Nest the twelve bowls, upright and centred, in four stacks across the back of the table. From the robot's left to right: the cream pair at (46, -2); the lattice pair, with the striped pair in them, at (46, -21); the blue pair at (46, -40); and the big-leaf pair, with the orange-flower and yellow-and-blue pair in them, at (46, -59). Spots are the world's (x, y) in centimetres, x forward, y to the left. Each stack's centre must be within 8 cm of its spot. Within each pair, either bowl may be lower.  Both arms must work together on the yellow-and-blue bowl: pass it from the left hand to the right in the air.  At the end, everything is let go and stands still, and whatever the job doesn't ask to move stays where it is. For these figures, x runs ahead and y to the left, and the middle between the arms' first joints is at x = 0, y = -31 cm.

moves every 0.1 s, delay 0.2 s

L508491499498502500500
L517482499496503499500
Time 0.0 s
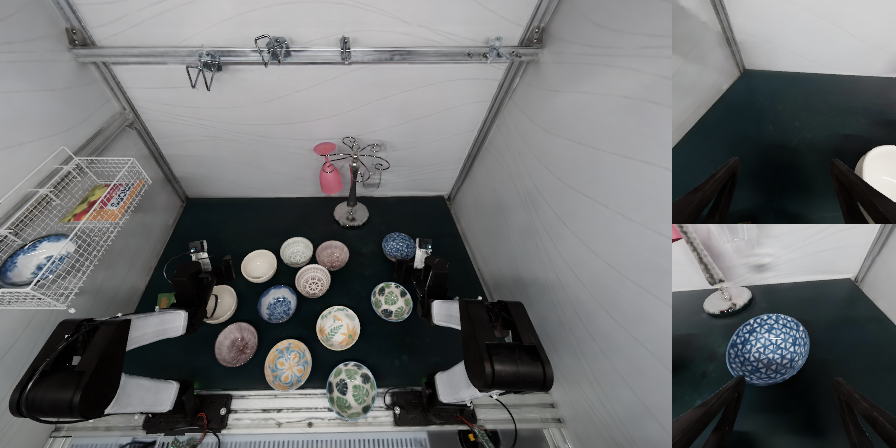C550 R560689369498545589600504500093 L403679363482543588598503519093

L538479498491508498460
L555476499488512497460
L569490494479516496466
L573505488471518496486
L575512484465520496492
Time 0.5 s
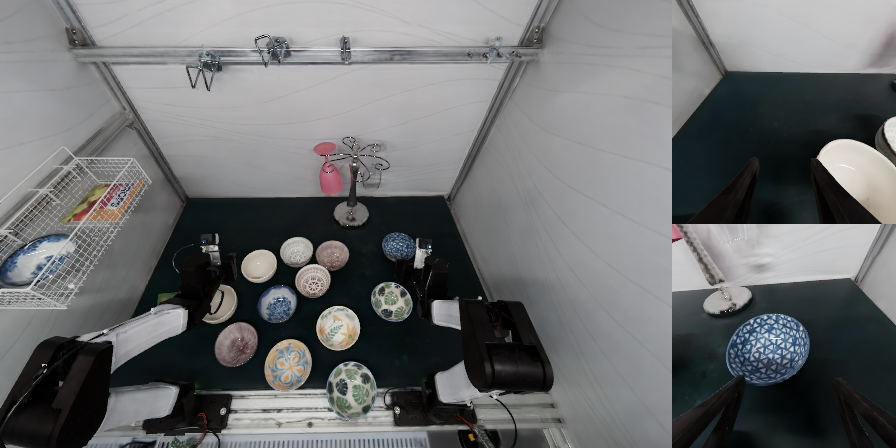C550 R560689369498545589600504500093 L417672363494550587600503506051

L577515482462522496500
L577518479462522496500
L577518475463521496500
L567516475469517497500
L558513477474514497500
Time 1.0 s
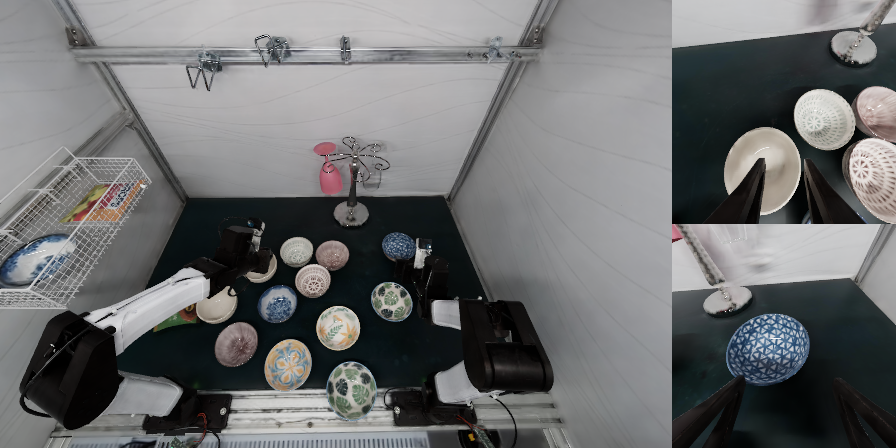C550 R560689369498545589600504500093 L449671362519576562597495477040

L539509481482508498500
L527505486488503499500
L514502490493500499500
L507500495496499499500
L503499499
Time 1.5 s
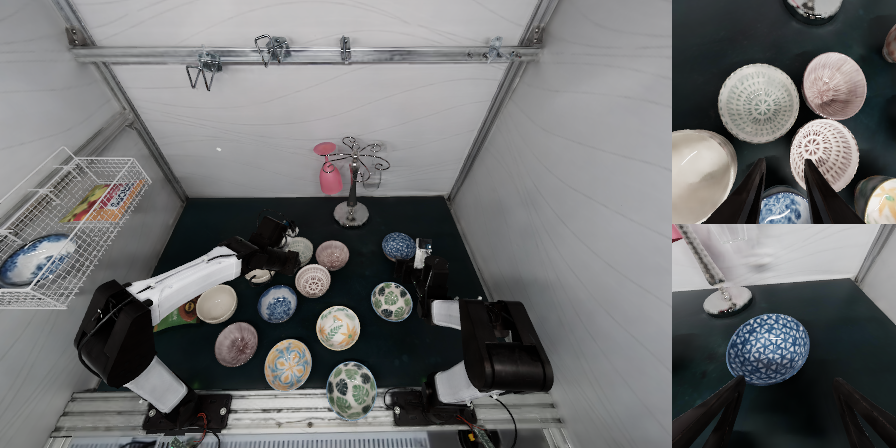C550 R560689369498545589600504500093 L469675356528588538592486464040

L502498500
L503497501
L503498501
L503498501
L502499501
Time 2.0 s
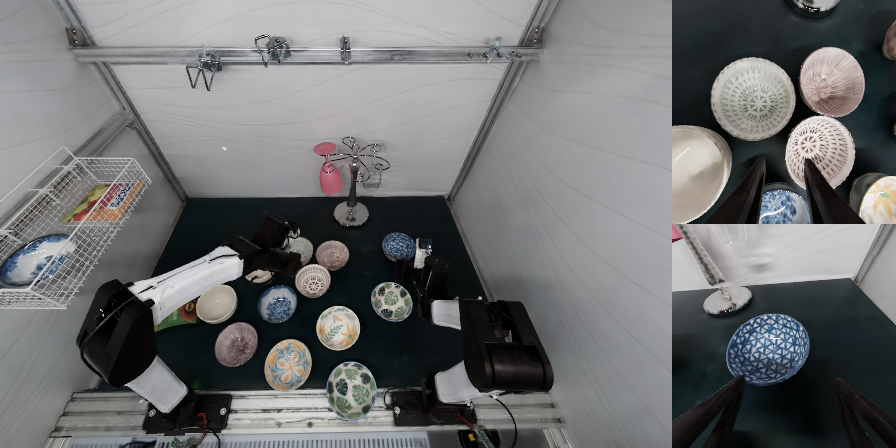C550 R560689369498545589600504500093 L469675355528589536592485465040

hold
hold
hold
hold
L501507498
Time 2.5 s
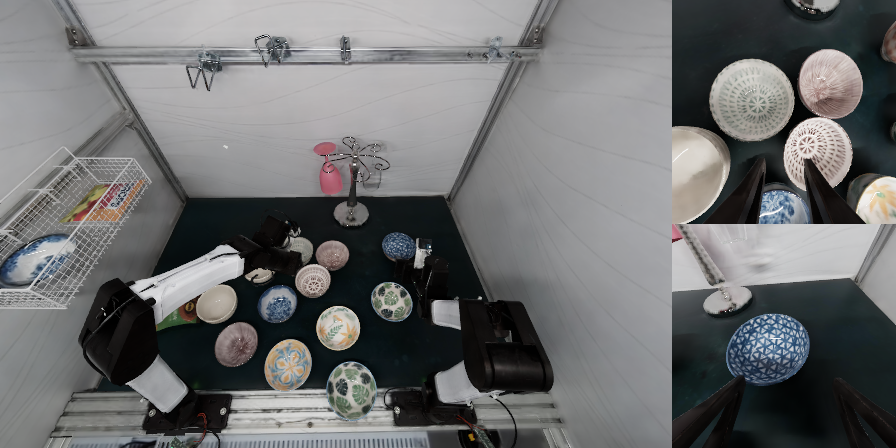C550 R560689369498545589600504500093 L470674356529589536592484465040

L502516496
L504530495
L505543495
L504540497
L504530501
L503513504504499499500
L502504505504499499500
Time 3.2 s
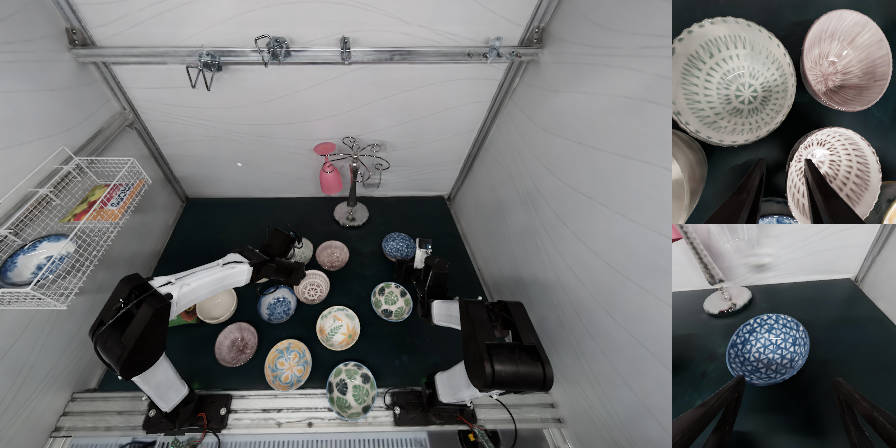C550 R560689369498545589600504500093 L471686353528590532592484465040

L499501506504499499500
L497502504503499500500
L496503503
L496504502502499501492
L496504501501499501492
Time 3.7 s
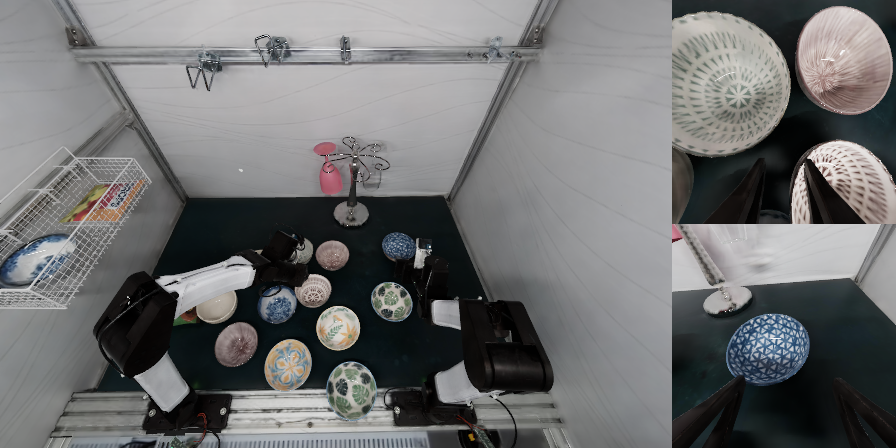C550 R560689369498545589600504500093 L473687353530589534592483464040

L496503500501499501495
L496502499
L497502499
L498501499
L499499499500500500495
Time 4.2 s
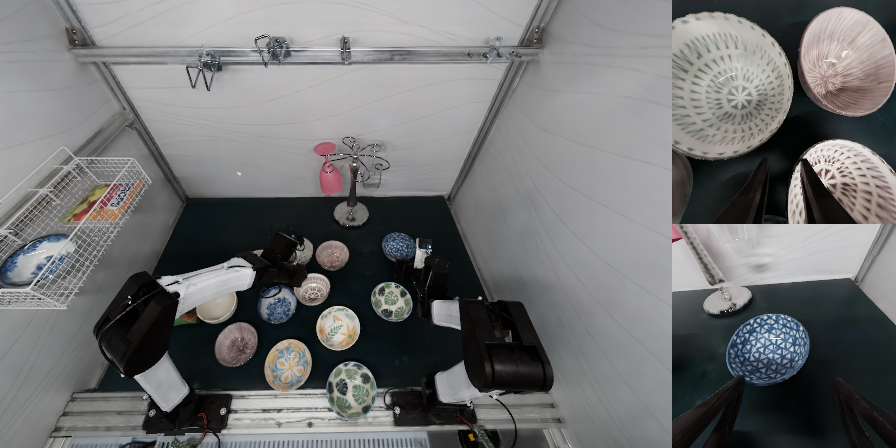C550 R560689369498545589600504500093 L473688354530589536592484464033

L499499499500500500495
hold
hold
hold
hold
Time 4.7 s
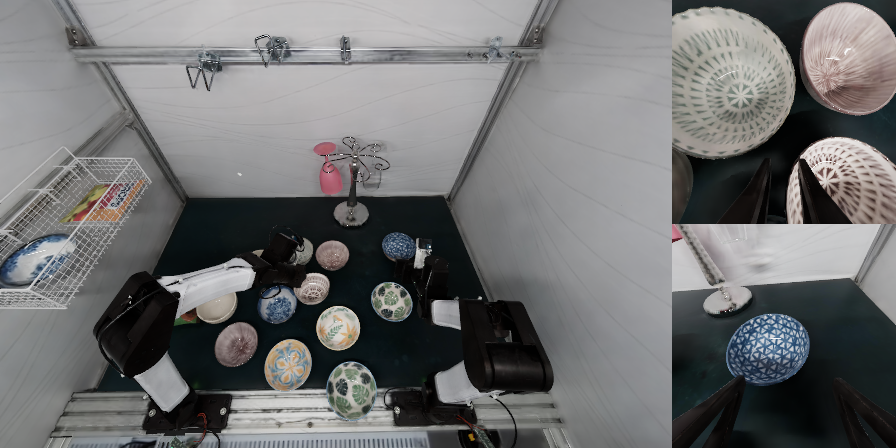C550 R560689369498545589600504500093 L473689353529589536592484464029

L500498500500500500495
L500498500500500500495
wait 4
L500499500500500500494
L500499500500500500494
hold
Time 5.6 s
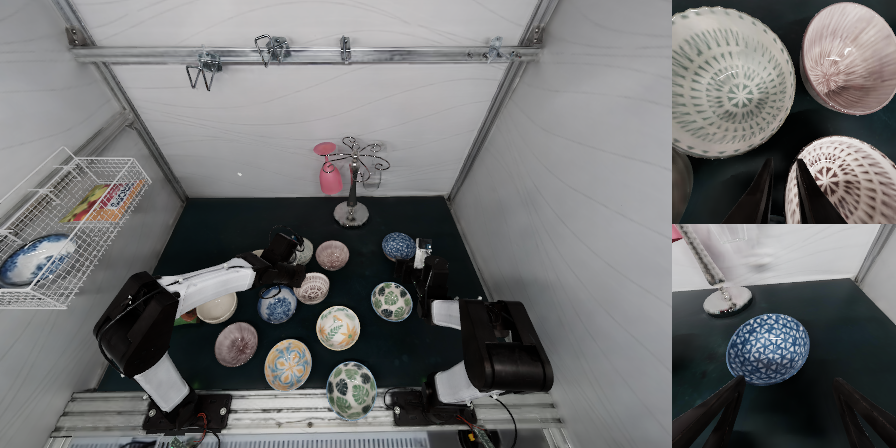C550 R560689369498545589600504500093 L473689353529589535592484464023

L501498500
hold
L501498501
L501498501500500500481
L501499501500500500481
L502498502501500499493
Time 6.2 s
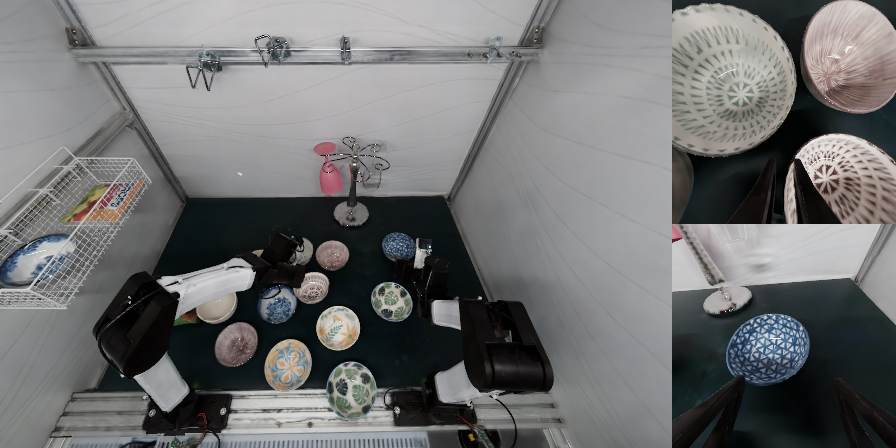C550 R560689369498545589600504500093 L472689353529589535592484464014

L500503500
L502492501
L503482501
L502465502
L502448504501499499496
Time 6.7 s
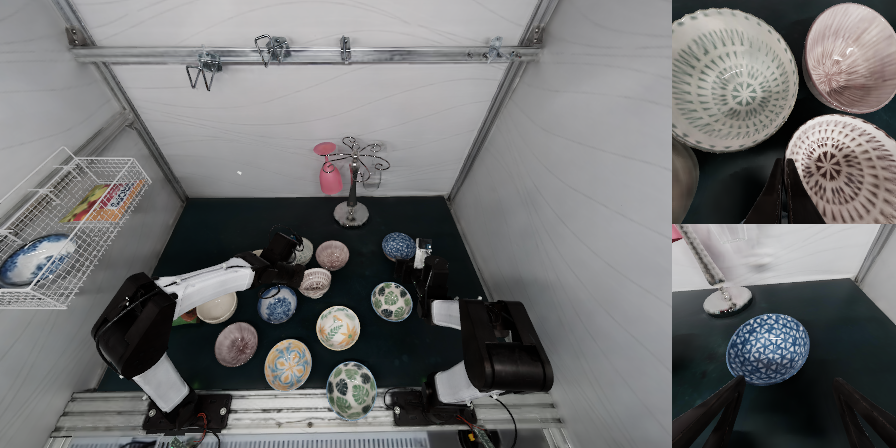C550 R560689369498545589600504500093 L472688353528589535593485465005

L498437513503498498496
L493434520504496497496
L485452526502496497496
L478471529500496499496
L481487523
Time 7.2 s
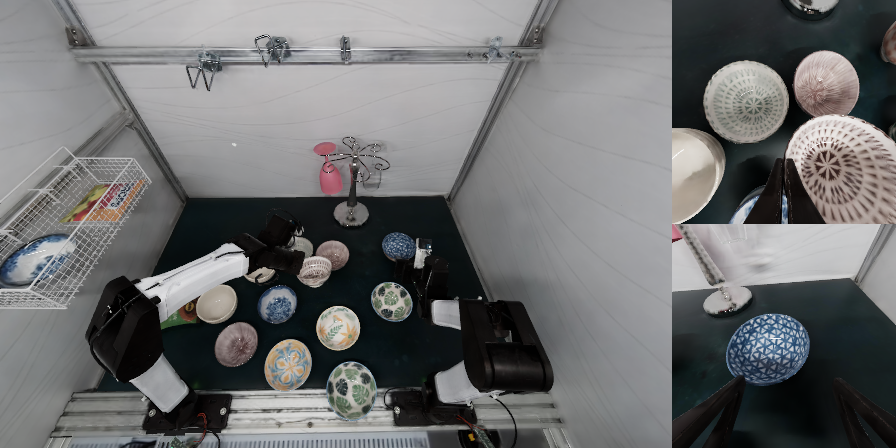C550 R560689369498545589600504500093 L472672357527589536593485467005

L489498517
L499503508498502499496
L504502504499503498496
L506497505500502497496
L506495506501502496496
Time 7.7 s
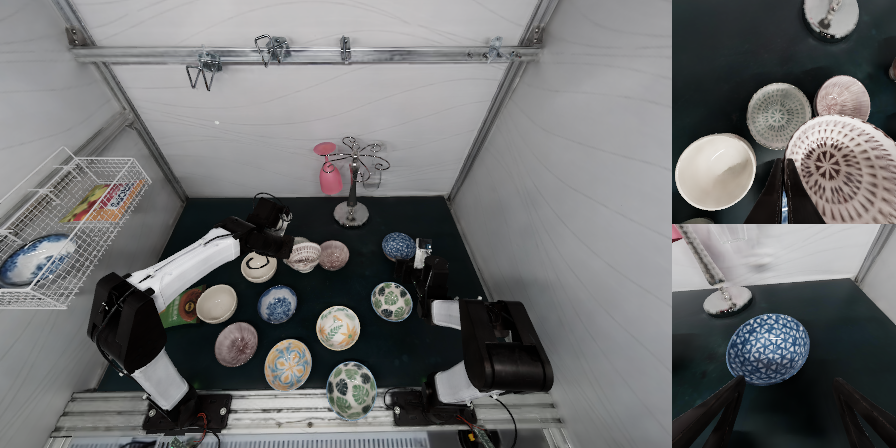C550 R560689369498545589600504500093 L464668364523590537595487472005

L506495506501502496496
L506495507502502496496
L505495507502501497496
L504497506
L503497505
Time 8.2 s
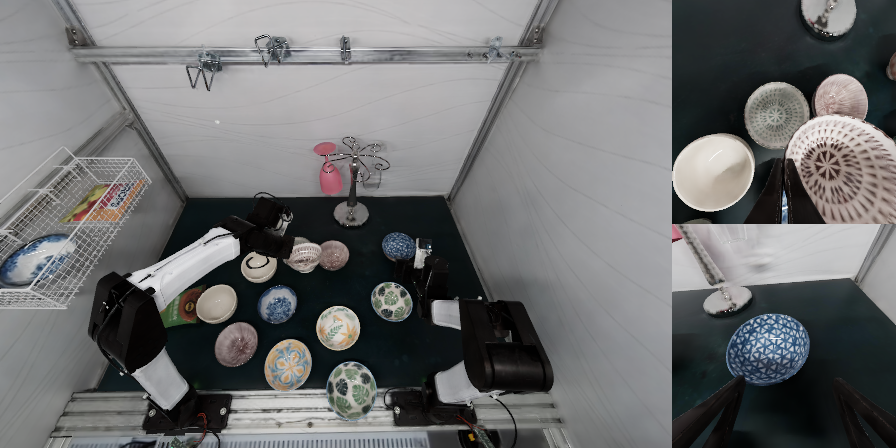C550 R560689369498545589600504500093 L465668364525590536595486471005

L502498503
L501498502
L500499502
hold
hold
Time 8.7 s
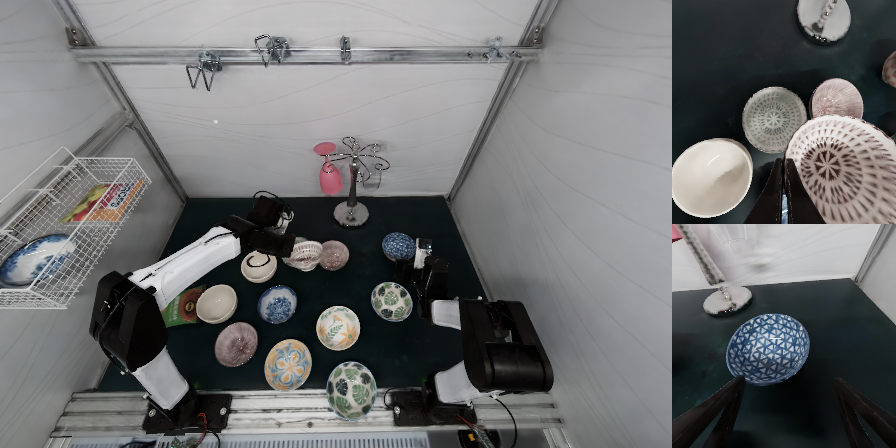C550 R560689369498545589600504500093 L465667365527589537594484470005

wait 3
L496500506
L491501513499500499496
L481505530497500498496
L473510542496501497496
L476523536495501498496
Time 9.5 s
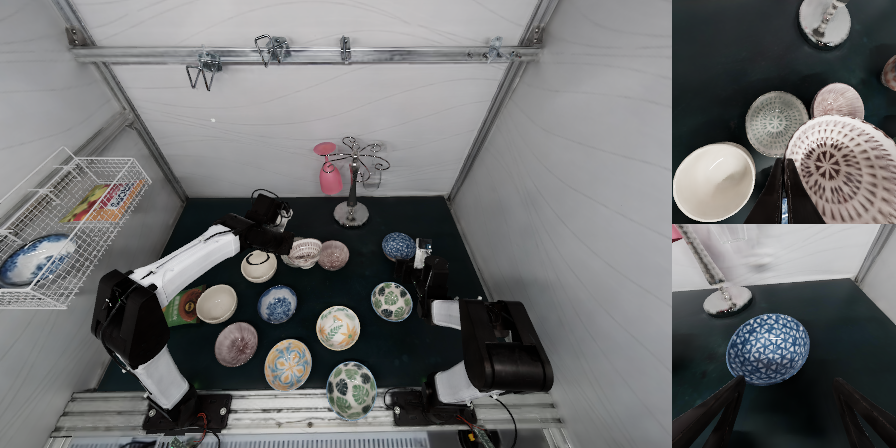C550 R560689369498545589600504500093 L464666368527588538594484470005

L483534522495503498496
L496536504495504499496
L506531498497505498496
L508525495498504498496
L506522494498503499496
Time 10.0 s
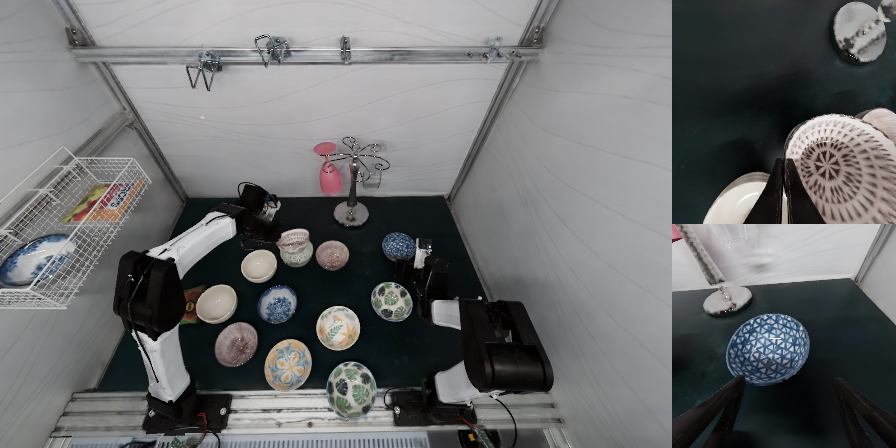C550 R560689369498545589600504500093 L453675383528589536595481474005

L506517494498503499496
L505513494498502499496
L505511493497502499496
L505510492497502500496
L504511491496502500496
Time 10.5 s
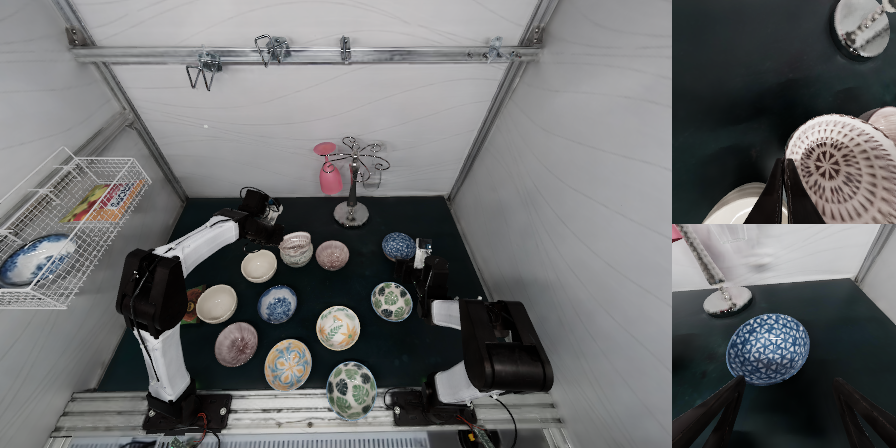C550 R560689369498545589600504500093 L454678383530588536594480472005

L504511491496502500496
L502510492497501500496
L502508494
L502504496
L502500500
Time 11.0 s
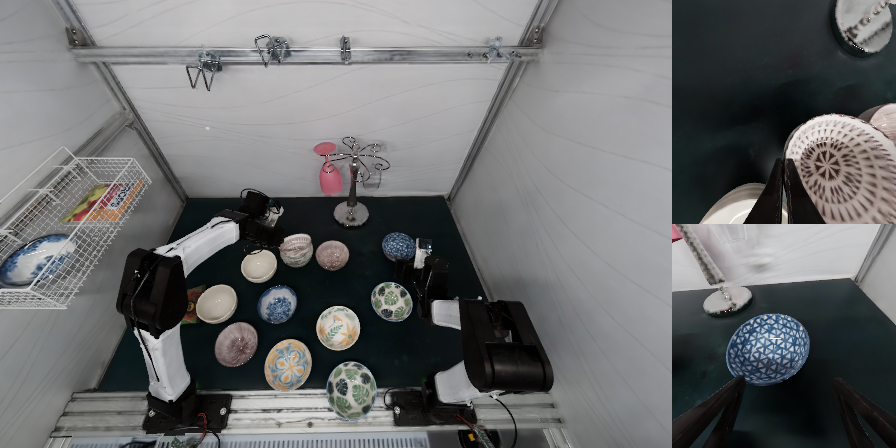C550 R560689369498545589600504500093 L455681382530589534594479472005

hold
hold
hold
R500485500 L500499501500500500523
R500470500 L500499500500500500523
R489463505499496500460 L498488500500500500518
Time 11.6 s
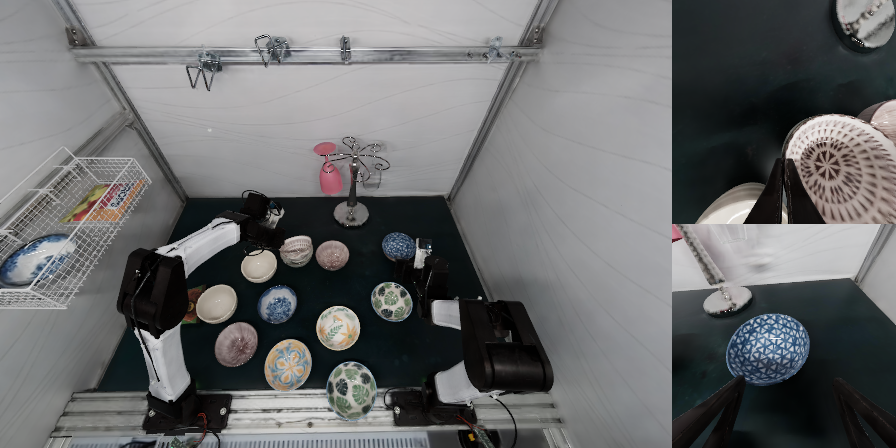C550 R560689369498545589600504500093 L455681381530589534593479471007

R477464511497493501460 L496478500
R454485516488483502466 L489461498499499502500
R433503517481473503486 L481449495499498502500
R424512518476466504493 L460463479499494505513
R422518515473462503500 L440478465499490507513
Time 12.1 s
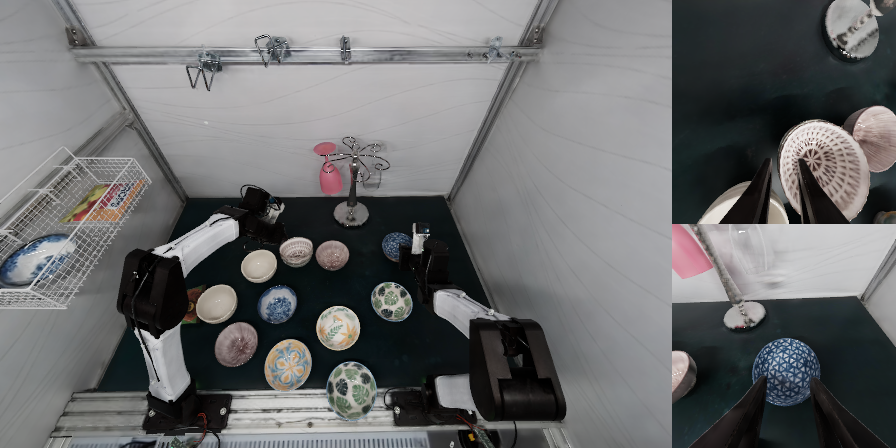C550 R552675374490545589599504509044 L456675383532588535593478470027

R422519511473461503500 L427493457500486509507
R421518508474461503500 L426500459501485510500
R428518503477466503500 L438508469502488509500
R436518498479471503500 L449511477504490508500
R455516492484480502500 L462511486504494507500
